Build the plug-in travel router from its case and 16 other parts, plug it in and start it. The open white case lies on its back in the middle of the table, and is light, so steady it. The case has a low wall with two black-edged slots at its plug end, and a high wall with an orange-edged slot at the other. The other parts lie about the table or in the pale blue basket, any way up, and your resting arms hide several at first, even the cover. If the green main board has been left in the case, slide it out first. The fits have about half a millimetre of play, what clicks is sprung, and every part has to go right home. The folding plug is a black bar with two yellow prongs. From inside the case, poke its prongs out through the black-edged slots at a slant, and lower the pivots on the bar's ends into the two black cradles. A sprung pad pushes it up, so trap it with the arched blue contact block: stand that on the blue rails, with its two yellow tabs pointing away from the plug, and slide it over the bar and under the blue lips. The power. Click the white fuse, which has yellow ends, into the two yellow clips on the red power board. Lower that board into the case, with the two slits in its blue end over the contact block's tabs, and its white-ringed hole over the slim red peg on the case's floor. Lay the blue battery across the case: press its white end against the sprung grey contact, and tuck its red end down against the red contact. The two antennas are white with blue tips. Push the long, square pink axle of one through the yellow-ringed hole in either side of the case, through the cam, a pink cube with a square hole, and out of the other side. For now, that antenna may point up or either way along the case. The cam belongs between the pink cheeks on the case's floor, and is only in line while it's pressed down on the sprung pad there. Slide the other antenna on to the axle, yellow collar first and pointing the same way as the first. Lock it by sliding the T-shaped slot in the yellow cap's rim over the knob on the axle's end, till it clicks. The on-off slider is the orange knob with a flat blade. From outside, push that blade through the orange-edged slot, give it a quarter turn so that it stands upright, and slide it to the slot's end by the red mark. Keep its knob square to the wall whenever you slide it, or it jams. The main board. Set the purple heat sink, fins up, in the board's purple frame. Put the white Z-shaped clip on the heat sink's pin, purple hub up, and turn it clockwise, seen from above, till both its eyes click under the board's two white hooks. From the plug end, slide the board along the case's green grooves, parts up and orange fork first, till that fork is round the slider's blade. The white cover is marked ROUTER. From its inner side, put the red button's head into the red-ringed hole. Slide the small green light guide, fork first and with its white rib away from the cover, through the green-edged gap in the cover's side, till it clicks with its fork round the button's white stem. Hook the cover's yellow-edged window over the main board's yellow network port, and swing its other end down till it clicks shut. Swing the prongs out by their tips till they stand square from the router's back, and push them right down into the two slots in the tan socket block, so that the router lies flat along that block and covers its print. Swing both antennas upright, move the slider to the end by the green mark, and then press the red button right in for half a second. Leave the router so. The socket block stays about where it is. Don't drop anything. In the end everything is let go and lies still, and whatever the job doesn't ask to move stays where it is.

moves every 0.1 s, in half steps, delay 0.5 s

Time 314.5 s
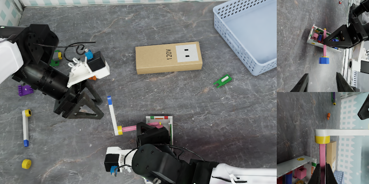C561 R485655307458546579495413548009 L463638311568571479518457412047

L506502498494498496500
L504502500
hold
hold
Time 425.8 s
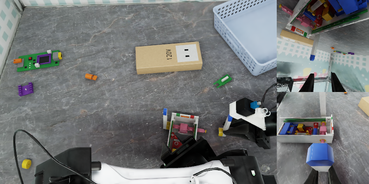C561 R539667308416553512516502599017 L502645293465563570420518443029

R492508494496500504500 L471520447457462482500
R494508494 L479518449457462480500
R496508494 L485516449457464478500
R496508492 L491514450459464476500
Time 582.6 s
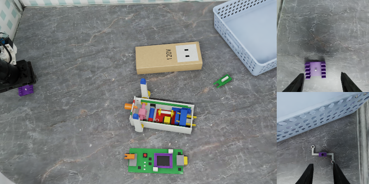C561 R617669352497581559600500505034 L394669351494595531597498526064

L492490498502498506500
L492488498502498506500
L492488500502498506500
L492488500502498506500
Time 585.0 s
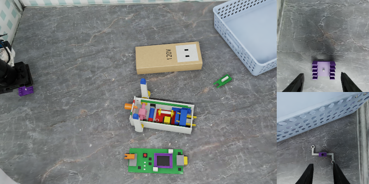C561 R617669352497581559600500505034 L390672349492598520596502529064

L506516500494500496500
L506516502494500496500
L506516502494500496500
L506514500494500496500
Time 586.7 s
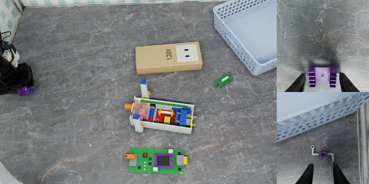C561 R617669352497581559600500505034 L391676349495599512596501529057

L500500500500500500494
L500500500500500500494
L500500500500500500494
L500500500500500500504
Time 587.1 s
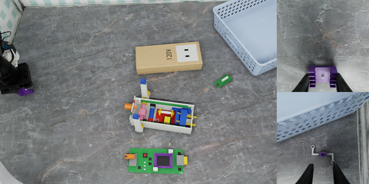C561 R617669352497581559600500505034 L391676349495599512596501529044

hold
hold
L500494500506500502500
L500486500510500503500
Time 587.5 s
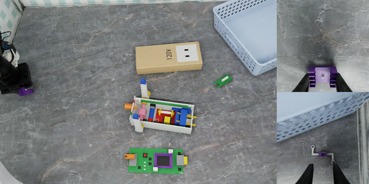C561 R617669352497581559600500505034 L391676349495599512596501529043

L502470502520500507500
L504454506529502510500
L518428529541502512500
L527404561551502513500
L547390584557502509500
L561386591556502507500
L578392582552502499500
L588392575550502495500
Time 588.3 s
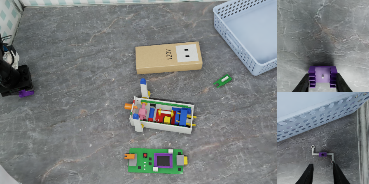C561 R617669352497581559600500505034 L392675348494598517596501528044

L583400562544500492500
L575406552540500492500
L568410544536500490500
L544420538532498492500
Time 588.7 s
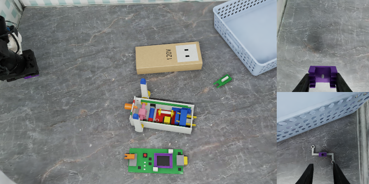C561 R617669352497581559600500505034 L401662358491592539597499525044

L550420533530500492500
L558420529530502490500
L574416528529504488500
L560422527528504491500
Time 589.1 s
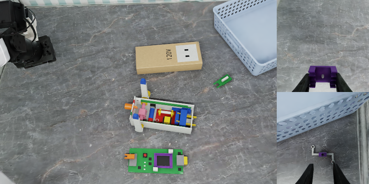C561 R617669352497581559600500505034 L416653365496586551597492521044

L559422523527502489500
L563426517525502487500
L575424512525504485500
L561428513523504487500
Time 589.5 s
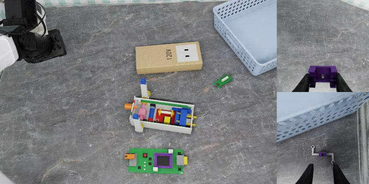C561 R617669352497581559600500505034 L426649367501583556597487519044

L563428511523504487500
L566428506521504485500
L578428502521504483500
L562430505521504485500
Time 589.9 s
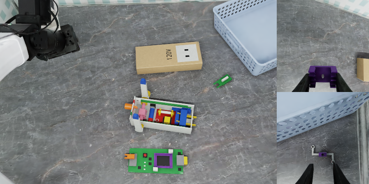C561 R617669352497581559600500505034 L437645368507581559597481515044

L562432499519504485500
L564434495517504483500
L576434490515506481500
L562436493515504485500
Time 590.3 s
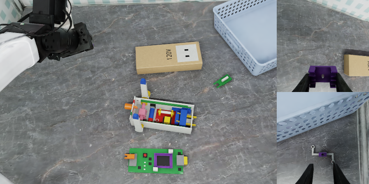C561 R617669352497581559600500505034 L448642366513579560596476511044

L561440487513504485500
L561444479511504483500
L571444470509506481500
L555446477509504485500
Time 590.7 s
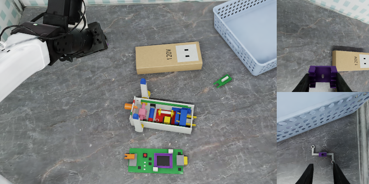C561 R617669352497581559600500505034 L459640364519578560595471507044

L555450473507504486500
L556452469507504484500
L568452462505506484500
L552452469507504486500
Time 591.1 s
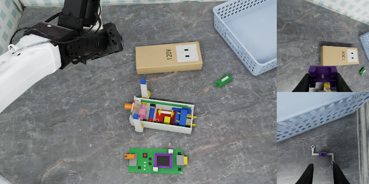C561 R617669352497581559600500505034 L470638360526577559594465503044

L552454465505504486500
L550456461503504486500
L560456453501506484500
L548456463503504486500
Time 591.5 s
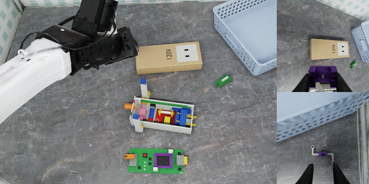C561 R617669352497581559600500505034 L481637355532577555592461500044

L546458461501504486500
L546458455501504486500
L555460445499506484500
L544458458501506486500
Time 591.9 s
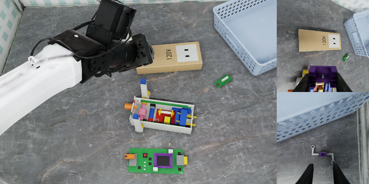C561 R617669352497581559600500505034 L490637347537577551591458498044

L540462454499504488500
L537466448497504488500
L545468438495506488500
L537466452499506488500
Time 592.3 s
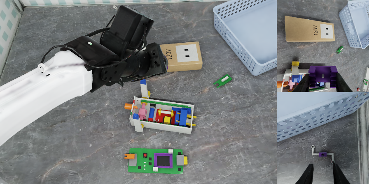C561 R617669352497581559600500505034 L499637339542579546589455497044

L531472448495504490500
L529476444494504492500
L530482432492504492500
L525478447496504492500
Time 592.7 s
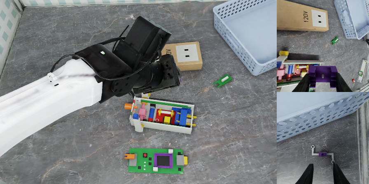C561 R617669352497581559600500505034 L506638330545580540588453495044

L519486445494504496500
L511496439490504501500
L510504427488506503500
L509500441492504500500
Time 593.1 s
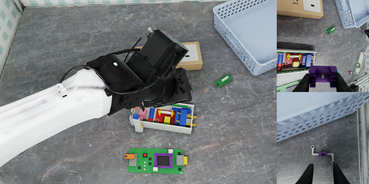C561 R617669352497581559600500505034 L512639320547582533588452495044

L495514446490504507500
L483530445487502513500
L475544437483502519500
L461560438481504527500
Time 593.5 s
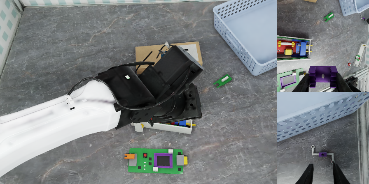C561 R617669352497581559600500505034 L516640310547585526588453494044

L451572447482504533500
L446574461484502533500
L434574471484500535500
L433566482486500533500
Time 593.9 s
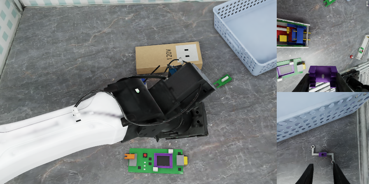C561 R617669352497581559600500505034 L518643301544588519590456494044

L433560488486500533500
L449544491489500525500
L454540494491500521500
L458536494493502516500
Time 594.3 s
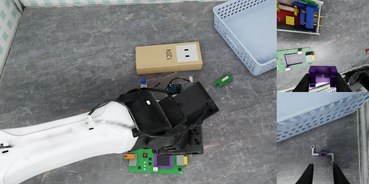C561 R617669352497581559600500505034 L513652293531594510595469495044

L460538494495502514500
L462538496495504514500
L468532498495504512500
L474524499497504510500
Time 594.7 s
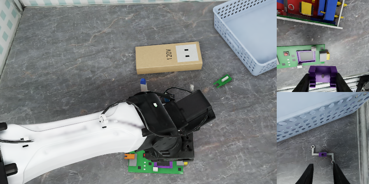C561 R617669352497581559600500505034 L506659291519598504598482498044

L478522499496502508500
L478524497498502506500
L478528497498502506500
L480528499
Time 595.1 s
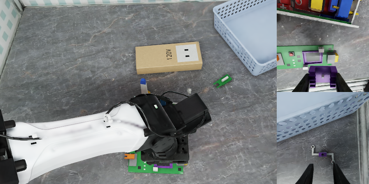C561 R617669352497581559600500505034 L503663290513599502599487498044

L486520503
L490514503
L490512503
L488512503
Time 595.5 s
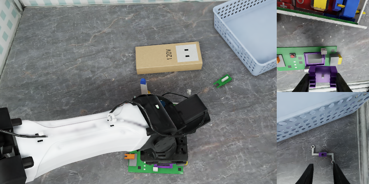C561 R617669352497581559600500505034 L502666290511599501599489498044

L486512503
L486510501
L488508503
L494504502
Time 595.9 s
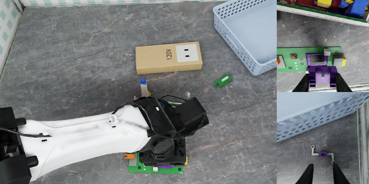C561 R617669352497581559600500505034 L501667290510599500599490498044

hold
hold
hold
hold
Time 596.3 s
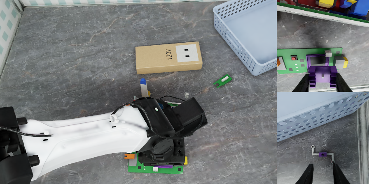C561 R617669352497581559600500505034 L500668290510600500600490498044

hold
hold
L498500504502500502500
L498504504
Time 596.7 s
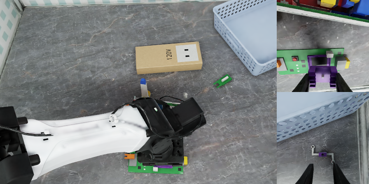C561 R617669352497581559600500505034 L500669290509600500600491497044

L498508504
L498514504
L498518504
L498516504
L500510504
L502504504
L502502502
hold
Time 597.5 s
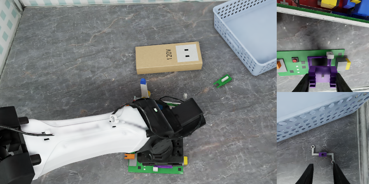C561 R617669352497581559600500505034 L500670290509600500600491497044

hold
hold
hold
hold
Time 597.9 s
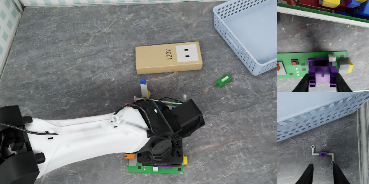C561 R617669352497581559600500505034 L499671290509600501600491497044

hold
hold
hold
hold
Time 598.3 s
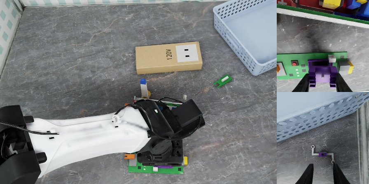C561 R617669352497581559600500505034 L499672291509600501600491497044

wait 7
L500502502
L500504502
L500508502
L498512500498500500500
L498516498
L496518496
L492518496496500502500
L492514494
L494510496
L494506496
L494506496
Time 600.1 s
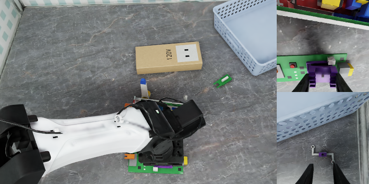C561 R617669352497581559600500505034 L500673291509600501600491497044

L494506496
L494506496
L496504496
L496504498
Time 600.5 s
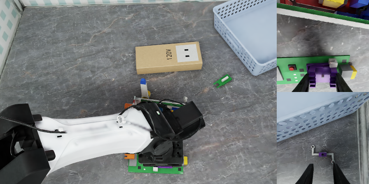C561 R617669352497581559600500505034 L500674291508600501600492497044

L496504498
L496502498
L496502496
L496502496
L496504496
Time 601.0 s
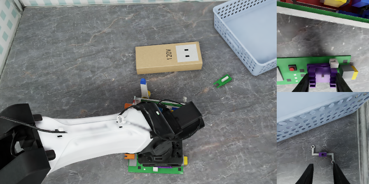C561 R617669352497581559600500505034 L499674291508600500600492497044

L496502496
L496504496
L496504496
L496502498
L496504498
L494504498
L492504500
L488504505
L488504505
L486504507
L486506505
L486504505
L486504505
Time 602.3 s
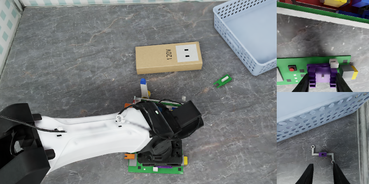C561 R617669352497581559600500505034 L499674291509600499600491497044

L486504505
L486504505
L486504505502498506500
L486504505502498506500
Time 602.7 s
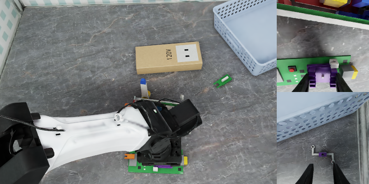C561 R617669352497581559600500505034 L499674291510599498599490497044

L486504505502498506500
L486504505
L486504505502498506500
L486504505
L486504505
L486504505502498506500
L486504505
L484506507502498506500
L482506509
L481506511
L479506511502498506500
L479506511502498506500
L480506509504498508500
L480508509504498508500
L480506509504498508500
L480506509504498508500
L480506509504498508500
L480506509504498508500
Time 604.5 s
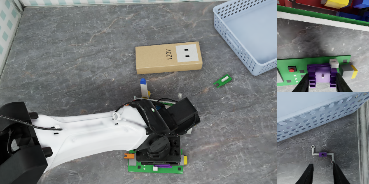C561 R617669352497581559600500505034 L499674291511599498599489497044

L480506509504498508500
L480506509504498508500
L480508509505498510500
L480506509505498510500
L480506509503498510500
L480506509502498508500
L482506509504498508500
L482506507502498508500
L484504507502498506500
L486500507502500504500
L488498507500500500500
L488498507
L488498507
L488498507
L490498507
L490500505
L492498504
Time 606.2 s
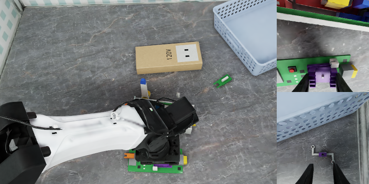C561 R617669352497581559600500505034 L499674291513599497599487496044

L492498504
L492498502
L492500502
L494498502
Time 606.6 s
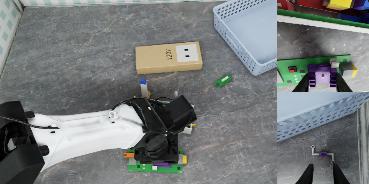C561 R617669352497581559600500505034 L498674292513599497599487496044

L496498500
hold
hold
L504498496
L504498496
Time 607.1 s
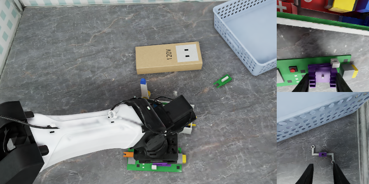C561 R617669352497581559600500505034 L498674292512599498599488496044

L504498496
L504498498500500500514
L502498498500500500512
L504498500500500500508
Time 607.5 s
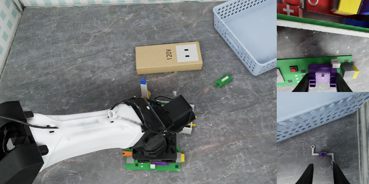C561 R617669352497581559600500505034 L497674293511599499599489497044

L508498504
L510498505
L510496505
L508484506
L508472506
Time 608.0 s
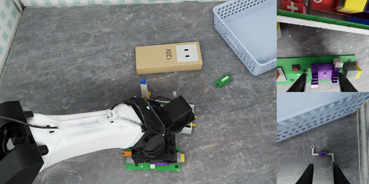C561 R617669352497581559600500505034 L496675292509600498600491497055

L506454506
L508436508504500494500
L513438511506500492500
L513448511506500492500
L513468509504500494500
L511478509
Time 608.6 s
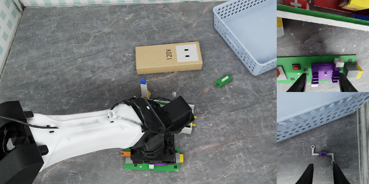C561 R617669352497581559600500505034 L495674292507600497600493497055

L515480511504500494500
L519478513506500492500
L521478513506500492500
L521480513506500492500
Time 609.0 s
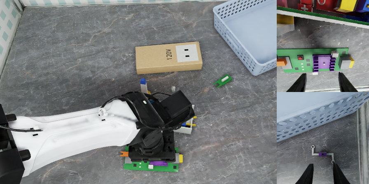C561 R617669352497581559600500505034 L494668292508600497600492497055

L517482511506500492500
L510488507504500494500
L506492504
L506498504
